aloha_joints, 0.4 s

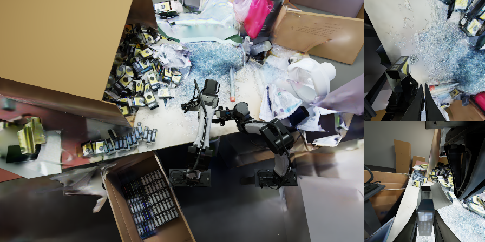R joints 33 123 56 64 -62 -13, 307 151 137, -10 99 -2, 98 10 17, 22. L joints -11 99 93 -74 -2 -107, 350 165 187, 20 1 -98, 98 9 20, 3. Camera -53 281 1437, 26 0 -97, -1 -100 0
[-0.200, 1.728, 1.626, -1.284, -0.044, -1.861, 0.03, 0.580, 2.147, 0.971, 1.110, -1.085, -0.221, 0.24]

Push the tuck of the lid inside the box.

[-0.208, 1.681, 1.561, -1.304, -0.047, -1.869, 0.03, 0.580, 2.147, 0.971, 1.110, -1.085, -0.221, 0.22]
